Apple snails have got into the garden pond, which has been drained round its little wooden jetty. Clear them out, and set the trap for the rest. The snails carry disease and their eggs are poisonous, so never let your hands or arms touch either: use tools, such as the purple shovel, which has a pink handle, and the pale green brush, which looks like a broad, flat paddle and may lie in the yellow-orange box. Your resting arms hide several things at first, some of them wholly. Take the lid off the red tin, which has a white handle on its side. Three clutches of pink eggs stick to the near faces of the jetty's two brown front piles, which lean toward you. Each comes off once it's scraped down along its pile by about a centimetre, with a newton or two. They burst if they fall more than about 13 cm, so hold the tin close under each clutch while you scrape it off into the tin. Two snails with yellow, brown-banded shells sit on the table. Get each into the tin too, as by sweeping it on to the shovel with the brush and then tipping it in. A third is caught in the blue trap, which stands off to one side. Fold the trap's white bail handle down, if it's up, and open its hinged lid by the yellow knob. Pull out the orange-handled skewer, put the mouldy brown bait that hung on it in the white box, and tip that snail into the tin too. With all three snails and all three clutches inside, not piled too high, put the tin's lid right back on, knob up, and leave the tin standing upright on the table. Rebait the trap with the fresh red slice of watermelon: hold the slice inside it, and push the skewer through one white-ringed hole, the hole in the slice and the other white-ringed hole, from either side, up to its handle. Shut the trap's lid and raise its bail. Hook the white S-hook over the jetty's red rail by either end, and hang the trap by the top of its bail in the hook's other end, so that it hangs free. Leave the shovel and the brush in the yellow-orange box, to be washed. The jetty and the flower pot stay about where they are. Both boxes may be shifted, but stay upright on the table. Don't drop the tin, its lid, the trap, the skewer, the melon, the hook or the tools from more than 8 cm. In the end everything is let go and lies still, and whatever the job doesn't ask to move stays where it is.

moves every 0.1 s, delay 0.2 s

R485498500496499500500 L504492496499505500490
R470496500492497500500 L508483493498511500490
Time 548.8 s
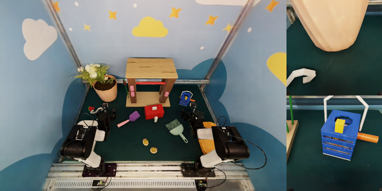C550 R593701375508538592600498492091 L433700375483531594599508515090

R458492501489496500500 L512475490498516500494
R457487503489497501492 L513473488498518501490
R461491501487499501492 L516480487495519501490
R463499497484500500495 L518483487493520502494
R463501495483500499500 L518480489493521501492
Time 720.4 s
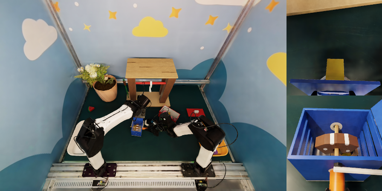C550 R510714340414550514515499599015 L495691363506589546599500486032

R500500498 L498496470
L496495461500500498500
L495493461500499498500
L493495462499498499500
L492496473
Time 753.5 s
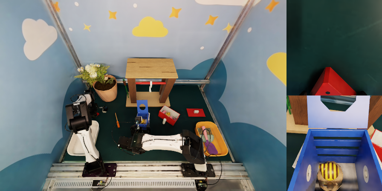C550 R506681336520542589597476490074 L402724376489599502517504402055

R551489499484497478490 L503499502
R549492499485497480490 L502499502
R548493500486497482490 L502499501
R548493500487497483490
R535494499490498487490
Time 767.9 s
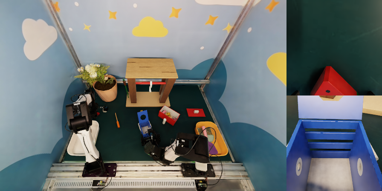C550 R513717333475537589596498528090 L403724377489599503517505402070

R495489496501499504500
R497486492501500504500
R501480482501500504500 L500501500500499492500
R505475472501500503500 L499500500500497484500
R522476475498501501494 L501501500500496479500
R537481484494503499494 L500506497498496476500
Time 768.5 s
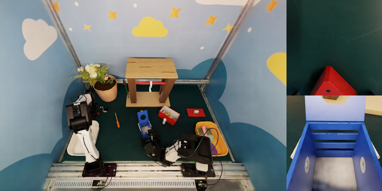C550 R512713328471537588595502530090 L403722378493600504517505402070

R542488493493504497500 L506514492496498478500
R544495498491502496484 L511519491494500482500
R545501501489501495485 L513518491494501486500
R549503502487500495492 L511515494496501489500
R533503499490498496500 L508514495497500491500
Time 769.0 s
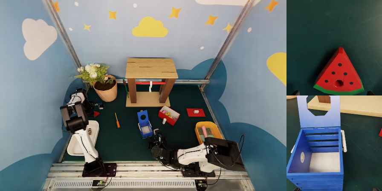C550 R526705325472543586596506528070 L401720378512599507523504403070

R532505499489497495500 L505515495496500493500
R535507499487497493500 L504515495496500494500
R543505501486497494500 L504515495496500495500
R531504499489496495500 L504516495496500495500
R530509498488495493500 L503514495497500496500
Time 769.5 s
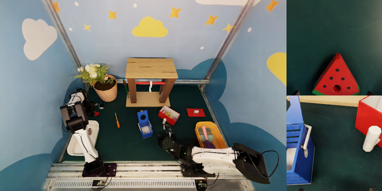C550 R541702329475553581597511523070 L403720378516599507523503403070

R532512499486495492500 L502509496498500497500
R539508504486496493500 L501502498
R526502501490495496500
R520501502489494496500 L501501499499500500475
R520497507489494497500 L500501499499500500475
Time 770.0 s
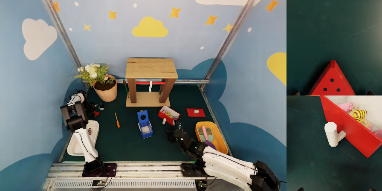C550 R558704333482565574598509515070 L403723377520598505523500403070

R529492515489497498500 L500501499499500500486
R519492511493496499500 L500501499500500500491
R515494510492493499500 L500501499500500500484
R517496511491493499500 L500501499500500500484
R528493517490497498500 L500501499500500500484
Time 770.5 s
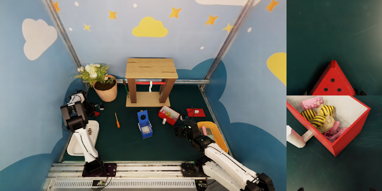C550 R569704337486575565599508512070 L403723377520598504523500403054

R519490514494496499500
R517490513494495499500 L500494499
R521492514493496499500 L500487499
R530493519491498499500 L500481499
R522493515494498499500 L500481500
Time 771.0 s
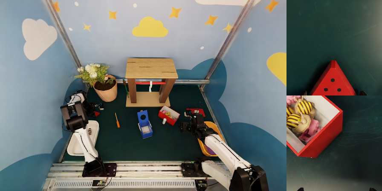C550 R581703344490583555600507507070 L404723377520598504523500403054

R520493514494496499500 L503471500503499500490
R523494514493497499500 L507463497506499498490
R531494519492499499500 L511453494509498497490
R524494515495499499500 L509456496509498498490
R521497516497497499500 L515456493511497495490
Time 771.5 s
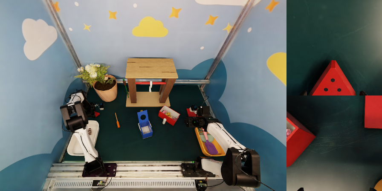C550 R594702351495589545600506500070 L406718375523597503523498403054

R522500517498497499500 L521460489513497493490
R529502524498498498500 L526460483514496490490
R522500519 L519464493514496493490
R520500523503497498500 L518462498516496493490
R522502527506497498500 L520464497517495492490
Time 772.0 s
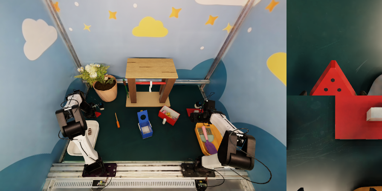C550 R605704358498592540600504497070 L413707367531594512525505403054

R529505535508498497500 L526463489517495490490
R523501530508498497500 L519466496515495493490
R522500533510497497500 L519469498517496493490
R523499537512496496500 L521476496517495491490
R528503542514497496500 L526479490517495490490
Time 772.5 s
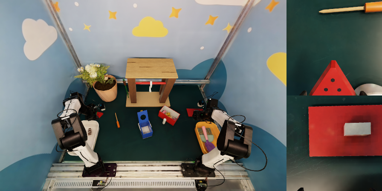C550 R613709365500591542600502496070 L421698363538589527530516406054

R523501533512497497500 L518478497515496492490
R512495524509497497500 L520482499519496491490
R504489518508496498500 L525489495521495489490
R501488515506496498500 L525494492519495490490
R501490512505497499500 L525493495521495490490
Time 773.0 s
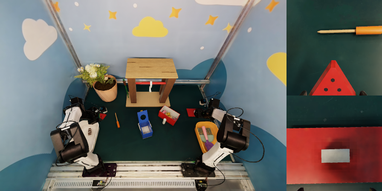C550 R620713373503587549600499496070 L431698354546580539537522410054

R500491511504497499500 L523493502523495491490
R501493509504497500500 L524497499522496490490
R500496505 L517491505519497493490
L513486510519498494490
L512485511518498495490
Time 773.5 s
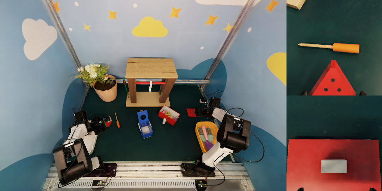C550 R620710376502584553600499499070 L440704345552568552547528416054

L513488507516499495490
L512489506515499496490
L509487508514499497490
L508486507514499497490
L507485507513499498490
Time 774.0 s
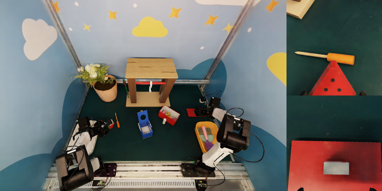C550 R620710376501584554600499500070 L445706344554560559551533420054

L507486507513499498490
L507487506512500498490
L506487507511500498490
L503485508510500499490
L502483510510501500490
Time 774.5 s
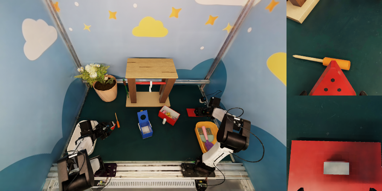C550 R620710376501584554600499500070 L447708343555555563553535423054

L501483509510501500490
L502485508509501500490
L502486508508501500490
L501488507507501501490
L501492505504501501490
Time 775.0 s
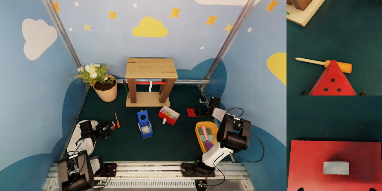C550 R620710376501584554600499499070 L447705344555552566553539425054

L500495503
L500498501
L499498501
L499498501
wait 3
R500511507
R500521514
R500529520500501499500
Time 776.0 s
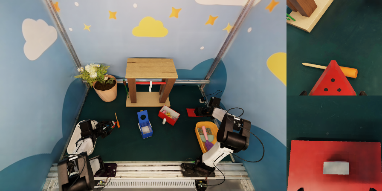C550 R620711376501585553600499499070 L448703345555550567553542426054

R501530523
R501516519503501498500
R500503516504501498500
R499501506
R498501503
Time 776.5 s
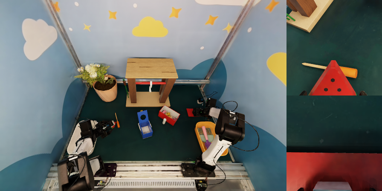C550 R621721382501585553600500498070 L448703345555550567553541426054

R498501503
R498501503
R498501502
R498501501
hold
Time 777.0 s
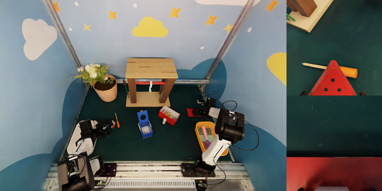C550 R621721382502585553600499498070 L448703345555550567552541426054

hold
R500501499500500500460
R500501499500500500460
R500501499499500500466
R500501499499500500483
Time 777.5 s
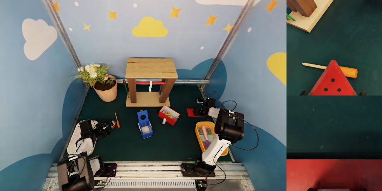C550 R620721383502584554600499498034 L448703345555550567552541426054

R500501499499500500484
R500501499499500500484
R500497499
R500493499
R496477498
R493461497499501501490
R474450494499506503490
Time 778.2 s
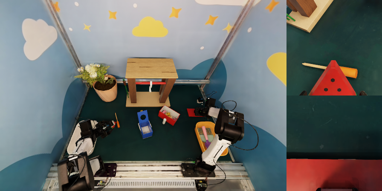C550 R620720382502585552600499497034 L448703345555550567552541426054

R458441492500510505490
R452445491500512506490
R455456489498513507490
R464465486497515507490
R480476487497513505490
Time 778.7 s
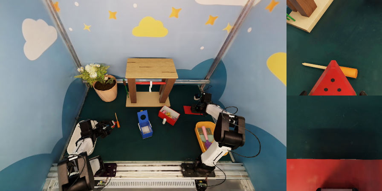C550 R604706381500587549600504492034 L448703345555550567552541426054

R479473488498513505490
R476468490499513504490
R467462490500514505490
R475465493502511504490
R476468490502512503490
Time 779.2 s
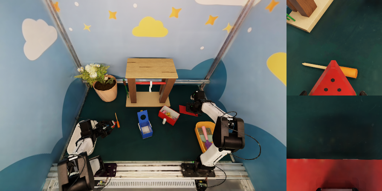C550 R592701376501591542597509479034 L448703345555550567552541426054

R475472488501513502490
R469472485501515501490
R475473489502511501490
R477475488504513500490
R478478487504515498490
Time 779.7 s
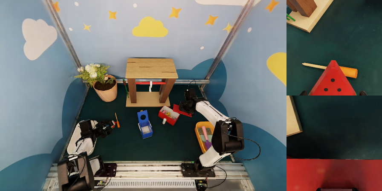C550 R577695372502592539595511470034 L448703345555550567552541426054

R472479485505517496490
R477480488505513497490
R480482488506515495490
R481485487506517493490
R479487486506518492490
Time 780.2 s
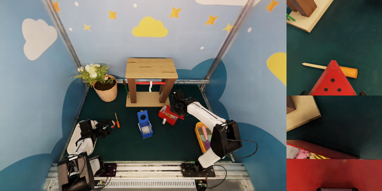C550 R564694367509592539591508459034 L448703345555550567552541426054

R481490489505514493490
R489495490504514493490
R496496491503514493490
R496494492503512493490
R494493493503510494490
